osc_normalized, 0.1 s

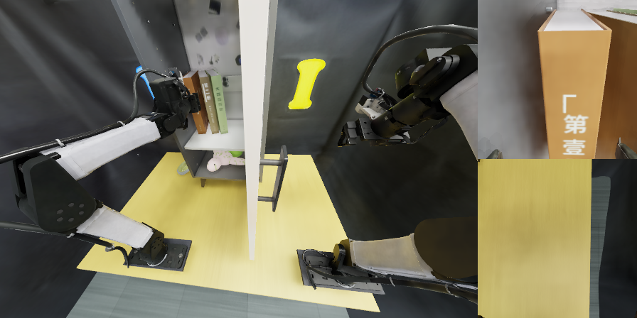R 278 -355 439, 49 0 -87, 1 -100 1, 92. L 469 250 531, 98 20 -3, 20 -98 -1, 69. Camera -98 -32 707, 73 11 -67, 9 -99 -6

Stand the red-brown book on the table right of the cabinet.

[0.000, 0.000, 0.000, 0.000, 0.000, 0.000, -1.00, 0.046, 0.009, 0.000, 0.000, 0.000, 0.000, -0.37]
